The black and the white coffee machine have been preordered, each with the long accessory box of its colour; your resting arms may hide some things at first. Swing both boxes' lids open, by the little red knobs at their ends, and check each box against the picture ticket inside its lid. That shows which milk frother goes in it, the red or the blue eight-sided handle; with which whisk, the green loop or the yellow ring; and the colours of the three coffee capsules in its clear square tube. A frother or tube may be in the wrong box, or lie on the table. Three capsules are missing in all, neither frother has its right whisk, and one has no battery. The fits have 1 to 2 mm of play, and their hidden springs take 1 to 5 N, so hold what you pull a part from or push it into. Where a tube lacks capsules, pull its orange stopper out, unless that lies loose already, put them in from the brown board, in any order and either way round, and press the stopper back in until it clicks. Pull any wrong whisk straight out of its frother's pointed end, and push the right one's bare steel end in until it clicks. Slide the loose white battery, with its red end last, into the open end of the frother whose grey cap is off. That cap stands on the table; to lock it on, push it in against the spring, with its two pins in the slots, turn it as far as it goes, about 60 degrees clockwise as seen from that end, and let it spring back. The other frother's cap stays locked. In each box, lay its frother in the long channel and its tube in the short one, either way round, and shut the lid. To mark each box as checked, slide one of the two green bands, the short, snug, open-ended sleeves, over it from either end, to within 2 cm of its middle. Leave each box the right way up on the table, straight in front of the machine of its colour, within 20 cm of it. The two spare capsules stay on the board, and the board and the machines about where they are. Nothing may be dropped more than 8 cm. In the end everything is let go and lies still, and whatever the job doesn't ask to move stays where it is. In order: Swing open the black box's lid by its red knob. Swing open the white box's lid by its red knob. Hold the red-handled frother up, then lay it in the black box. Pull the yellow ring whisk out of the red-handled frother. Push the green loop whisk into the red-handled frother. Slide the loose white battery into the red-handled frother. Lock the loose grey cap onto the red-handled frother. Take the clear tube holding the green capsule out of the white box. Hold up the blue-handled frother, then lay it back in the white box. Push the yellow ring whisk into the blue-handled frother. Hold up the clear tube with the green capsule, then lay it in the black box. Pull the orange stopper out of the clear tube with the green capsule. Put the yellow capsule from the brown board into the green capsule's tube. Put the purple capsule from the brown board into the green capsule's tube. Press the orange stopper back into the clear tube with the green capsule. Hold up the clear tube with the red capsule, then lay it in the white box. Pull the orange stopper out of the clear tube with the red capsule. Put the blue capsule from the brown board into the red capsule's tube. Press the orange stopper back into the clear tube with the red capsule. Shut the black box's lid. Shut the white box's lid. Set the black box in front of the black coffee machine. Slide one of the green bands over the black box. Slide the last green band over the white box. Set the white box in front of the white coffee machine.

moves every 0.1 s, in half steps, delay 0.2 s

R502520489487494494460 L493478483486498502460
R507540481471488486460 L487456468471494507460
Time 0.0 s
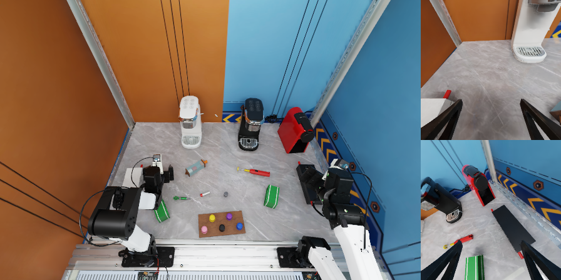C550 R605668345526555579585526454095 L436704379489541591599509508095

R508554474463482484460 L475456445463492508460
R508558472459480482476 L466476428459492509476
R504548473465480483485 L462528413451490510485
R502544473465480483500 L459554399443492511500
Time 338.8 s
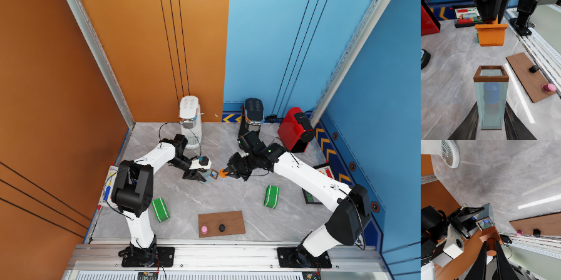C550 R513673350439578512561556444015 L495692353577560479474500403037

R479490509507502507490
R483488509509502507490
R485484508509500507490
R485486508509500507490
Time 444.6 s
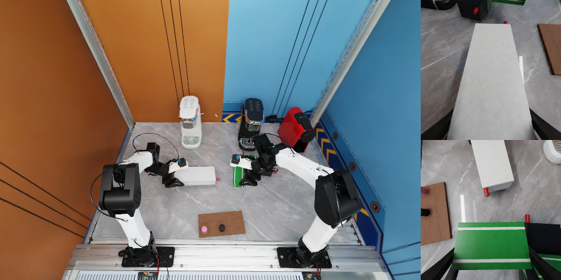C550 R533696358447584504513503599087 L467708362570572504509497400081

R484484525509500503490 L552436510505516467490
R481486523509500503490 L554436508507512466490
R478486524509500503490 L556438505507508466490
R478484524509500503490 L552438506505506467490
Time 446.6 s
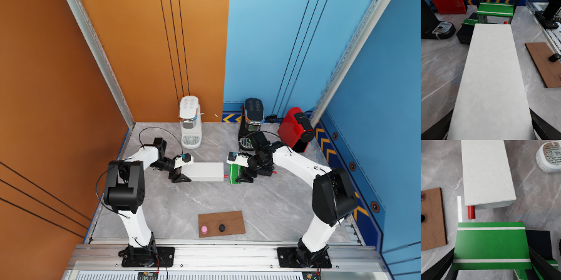C550 R529694361446584508513499599087 L477700363580560499500499400081

hold
hold
R494500499
R488500498
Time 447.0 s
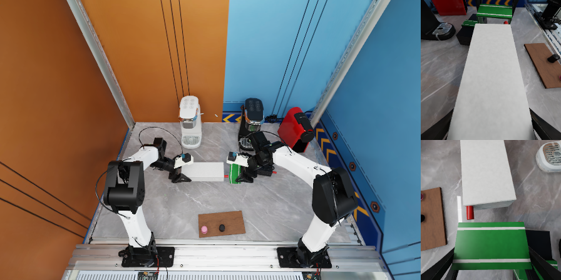C550 R529694361446584508513499599087 L477700363580560499500499400081

R484500499
R484500499
R484500501498506500490
R484498503498506500490
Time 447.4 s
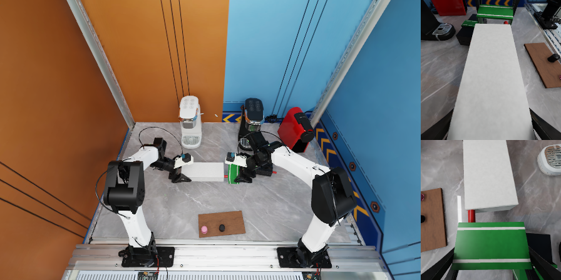C550 R526694361446584507510498599087 L477700363580560499499499400081

R484498503500506502490
R483496507500506502490
R483496507500506502490
R481496507500506502490
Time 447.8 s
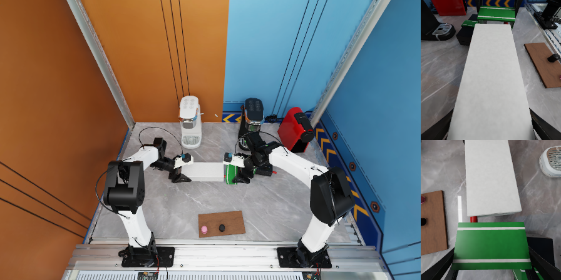C550 R524693360446584507511499599087 L477700363580560499499500400081

R487498506500506502490
R493498505
R497498507
R497498507
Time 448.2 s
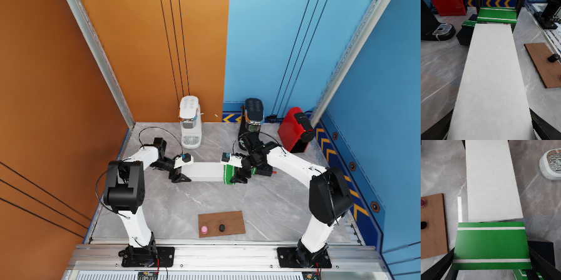C550 R522693360446584507511499599087 L477700363580560499499500400081

R497498507
R497498507
R499498506
R499500504
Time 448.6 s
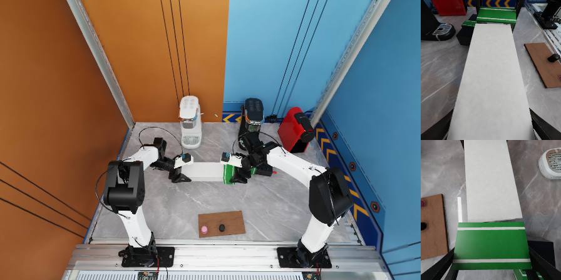C550 R522693361446584508513499599087 L477700363580560499499500400081

hold
hold
hold
hold
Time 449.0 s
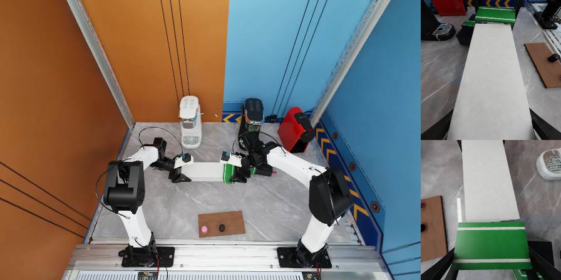C550 R522693361446583509514498599087 L477700363580560499499500400081

hold
R501504504
R501506508
R500506512
R500502514502500500490
R498502512
R496502511
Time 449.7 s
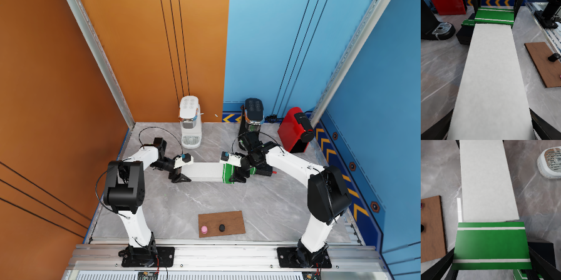C550 R521694362446584508514499599087 L477700363579561499499500400081

R493500507
R491500508
R489498506
R486498504 L504498497
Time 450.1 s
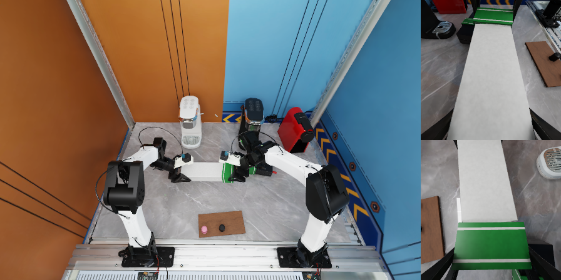C550 R521694363446584508514499599087 L476700363579561500500500400081

R485498505503494508490 L504498497
R484500503505488515490 L504498497
R482500503503480522490 L504498499
R480500499504476528490 L504498497
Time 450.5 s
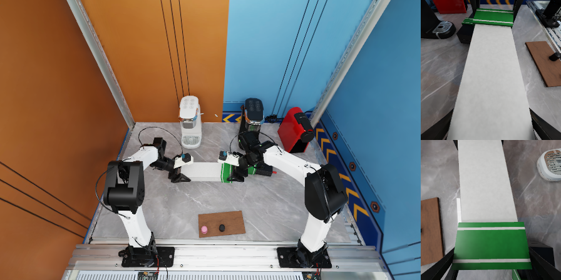C550 R519694363445583508512499599087 L476700363579561500500500400081

R485500496502480524490
R491498495501486518490
R495498495502490512490
R495500495501492508490
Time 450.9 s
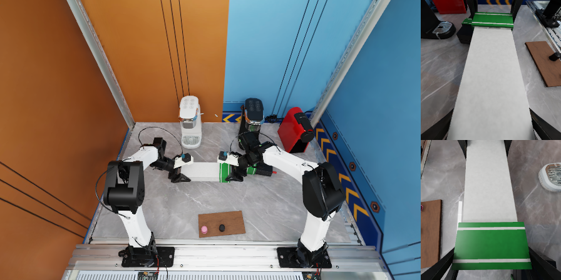C550 R517695364437578505505498600087 L476700363579561500500500400081

R499500494499494506490
R499502494499494506490
R499502494499496506490
R499502496
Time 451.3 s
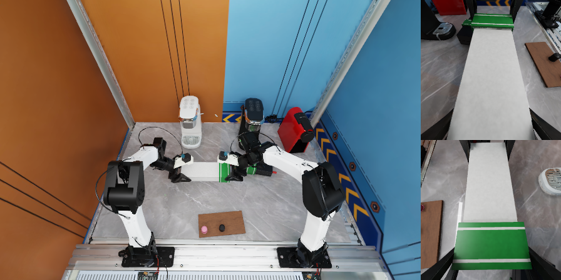C550 R516694363436577504503498600087 L476700363579561500500500400081

R499502496
R501502496
R501502496
hold
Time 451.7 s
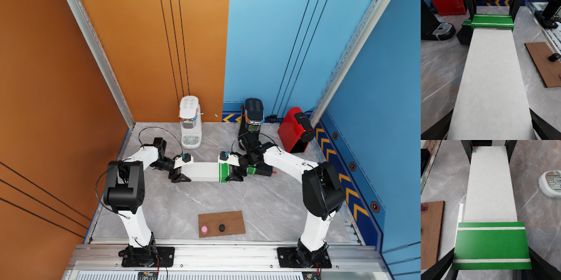C550 R516695363434575503502498600087 L477700363579561499499500400081

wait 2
R489500498
R480500499498498502490
R470500501
R460500502499498506490
R448498504
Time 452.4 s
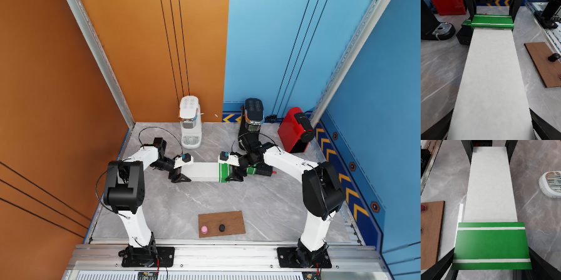C550 R515695363433574502501498600087 L476700363579561499499500400081

R442498505
R440498506
R438498508
R438496508
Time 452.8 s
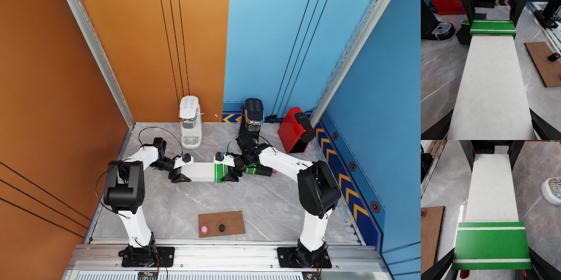C550 R509695363432573501500498600087 L476700363579561499499500400081

R438496508
R457498507
R461498506
R463498508
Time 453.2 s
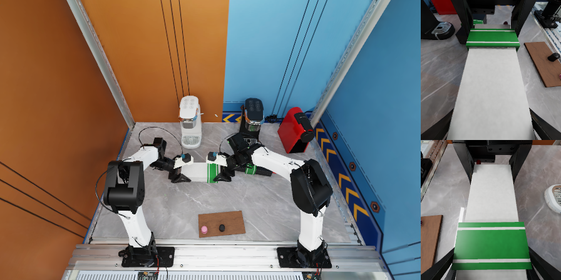C550 R501695363431573501499498600087 L476700363579561499499499400081

R459498507
R467498507
R473498506
R473498506
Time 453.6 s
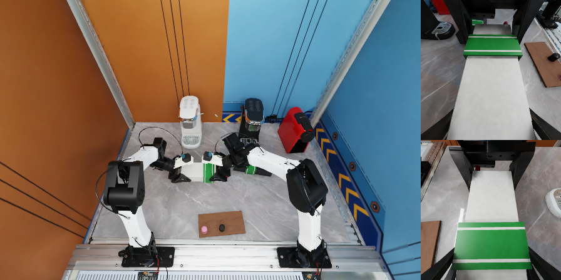C550 R497695363431573501499498600087 L476700363579561499500499400081

R471498507
R469498507
R470498505
R475498506
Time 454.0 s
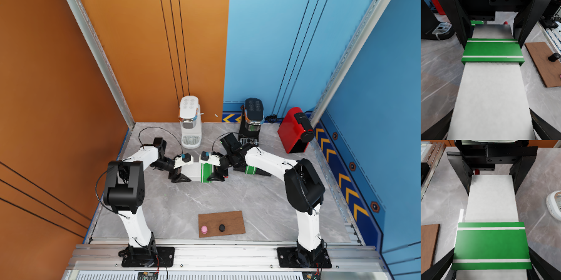C550 R494695364431573501499498600087 L476700363579561499500500400081

R481498505
R485500505
R486500504
R488500504
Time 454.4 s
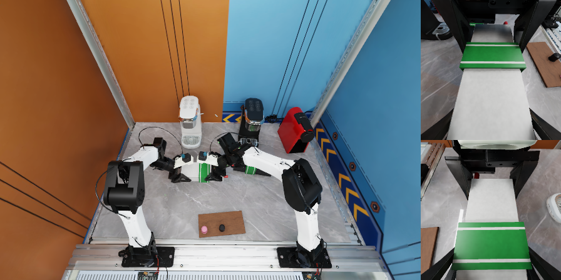C550 R493695364431573501499498600087 L476700363579561500500500400081

R488500504
R491500506
R495500505
R499500504
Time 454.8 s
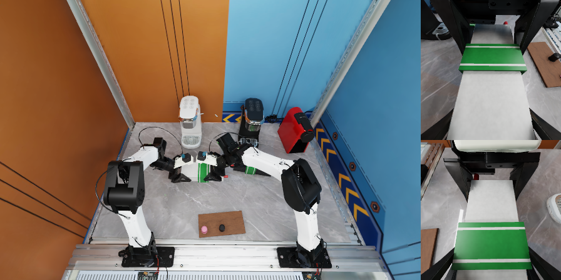C550 R491695364431573501500498600087 L476700363579561500500500400081

R503500504
R503500504
R503500504
R503500504
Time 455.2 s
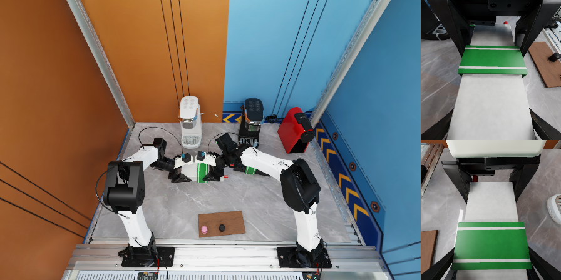C550 R491695364432573502501498600087 L476700363579561500500500400081

R503500504
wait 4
R502500502502500500514
R502500502502500500509
R502500500502500500508
hold
hold
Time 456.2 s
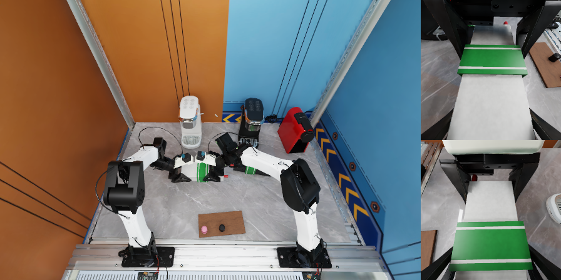C550 R491695364432573502501498600094 L477700363580560500500500400081

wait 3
R520478497
R542456497
R549448492
R563430490
R570422481
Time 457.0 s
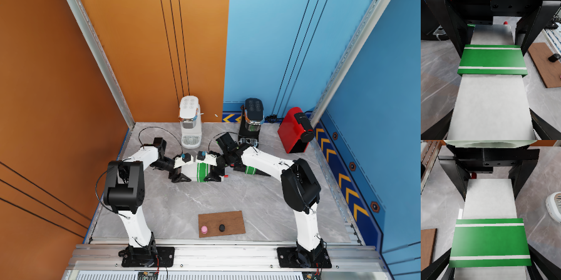C550 R495693365433574503502498600094 L477699363580560500500500400081

R562432480
R549452478 L479506524500498502490
R532474473494494501500 L461510547500496502490
R525488470492494499500 L446512569500494502490
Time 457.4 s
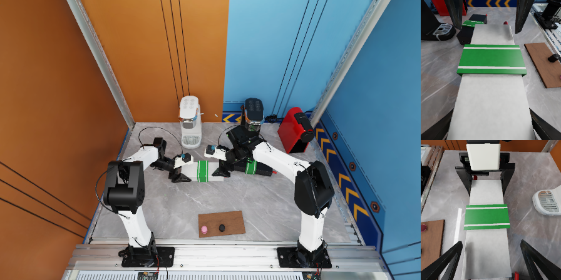C550 R503683365432573506503495600094 L476699363580560499499500400081

R520490472494494501500 L450516567500494502490
R522482476496496503500 L449518563
R523476478 L450518557496498501490
R523472478 L446520565494496501490
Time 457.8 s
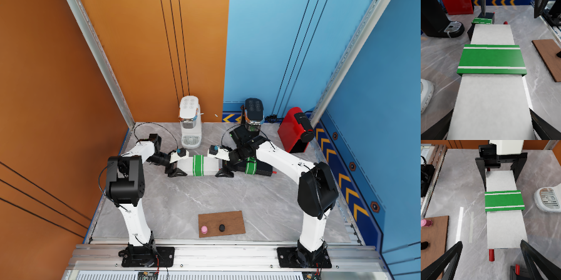C550 R506684363433574503502497600094 L469700374580560503502502400081

R519474481 L455520548494496501490
R519476479 L449522547492494501490
R521478478 L449524549492496501490
R524478476 L447528559492496501490
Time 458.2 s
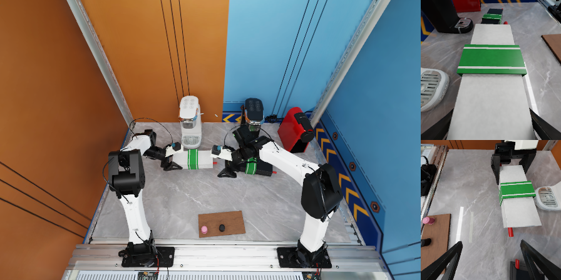C550 R508683362433574504502497600094 L462701383580560505504503400081

R528476475 L456546542492496501490
R530474473 L468558517490498502490
R524476476 L484552499488500502490
R524478476496496503500 L489550498490500502490
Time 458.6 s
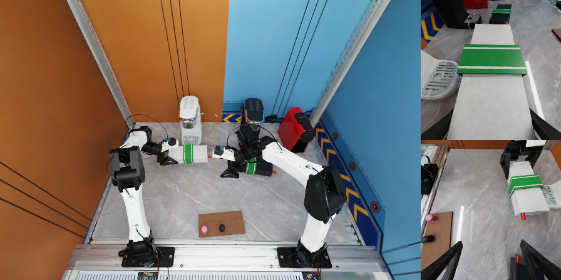C550 R511681361433574504502497600094 L456706391580560507506503400081

R526480474496496503500 L494548499492500501490
R522482474496496503500 L494542499494500503490
R524480474496496503500 L494544499494500503490
R522478474497496505500 L493546497492498501490
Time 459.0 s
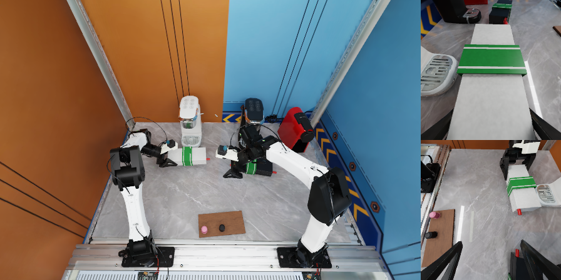C550 R514681360433574504502497600094 L455708391580560506506503400081

R524480474496496503500 L493546497492498501490
R519484477496496503500 L493544495490498502490
R517482477496496503500 L495542495490498502490
R517484477497496505500 L495540495490498502490
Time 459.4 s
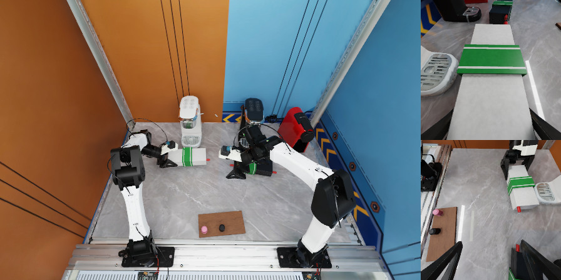C550 R517679359433574504502497600095 L455711391580560507506503400081

R520482474497496505500 L493542495490498502490
R521482476497496505500 L493542495490498502490
R513482478497496505500 L495540495490498502490
R509484480497496505500 L495536495490498502490
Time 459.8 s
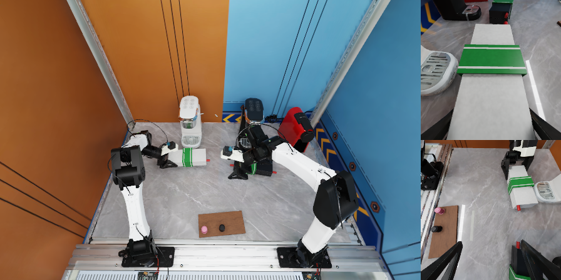C550 R519679358433574504502497600095 L455712391580560507506503400081

R505488481496496503500 L495532495490498502490
R505488481 L495530493490498502490
R505488481 L495530493490498502490
R505488483 L495528495492498501490
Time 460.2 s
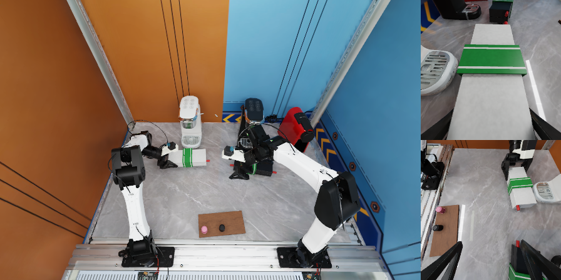C550 R519678358433574503502497600095 L455713391580560507506503400081

R504488485 L495520495494500503490
R502492489 L495508497
R501498494
hold
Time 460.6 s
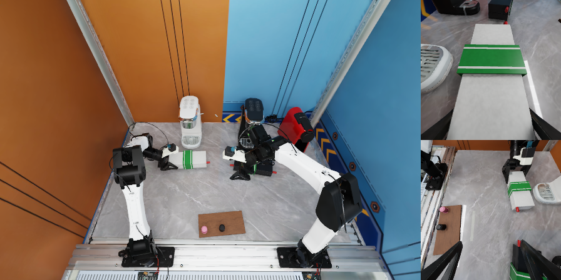C550 R520677356432573502500498600095 L456716390580560505506500400081

hold
hold
hold
hold
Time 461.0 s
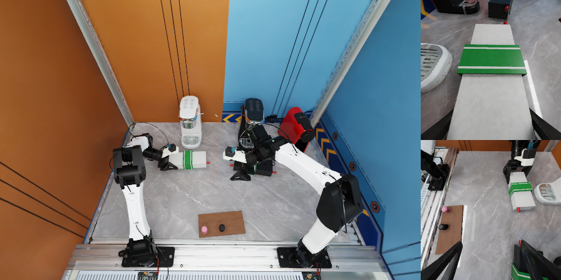C550 R520677356432573501500498600095 L455717390579561504506500400081

hold
L500496500
L500496502
L500496502
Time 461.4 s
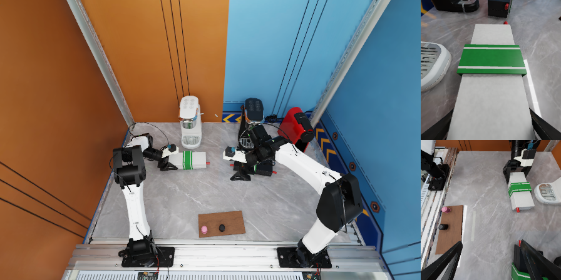C550 R520677356432573501500498600095 L455717390579561504506499400081

L500496502
L501498504
L501502504
L501504504
L500508502
L500508502
L498508502
L498508502
L500508502
L500508502
L500508502
L500508502
L500508502
L500506502500500500514
L500506500500500498514
L500504498500500498513
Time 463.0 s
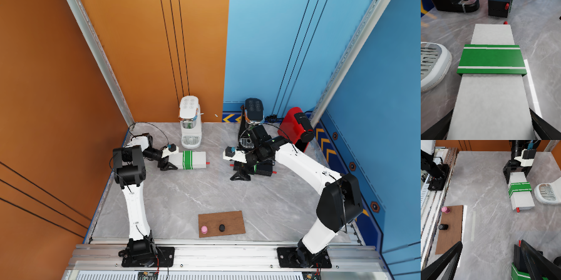C550 R520677356432573501500498600095 L455717390579561504506500400082

L495514495497500505500
L493520493495500509500
L493520493496500511500
L491520493495500509500
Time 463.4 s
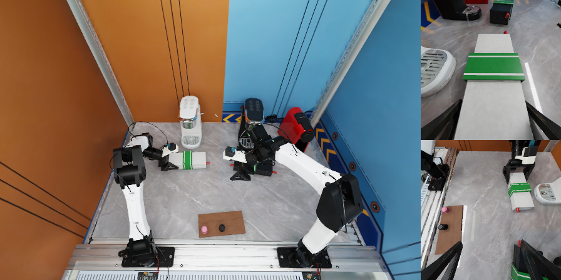C550 R520677356432573502500498600095 L456715391582557506506501400094

L491520493495500509500
L485488492497500507500
L480456491497500505500
L474426490
L467398495
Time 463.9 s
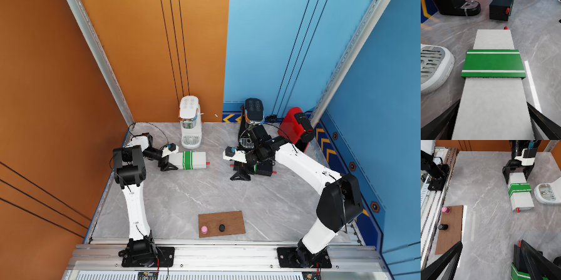C550 R520677356432573502500498600095 L455716390580560504506499400094

L460388476
L456388452
L453396424
L451406413
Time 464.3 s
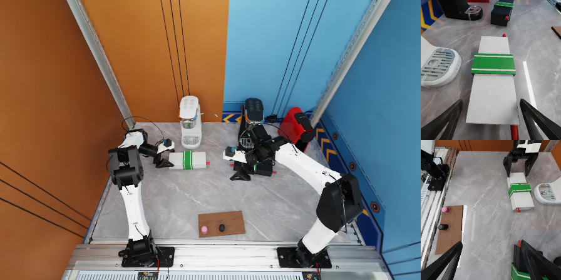C550 R520677356432573502500498600095 L449705389580560505508499400094

L468436430
L487460456498506500500
L502478475498506500500
L507482483498506500500
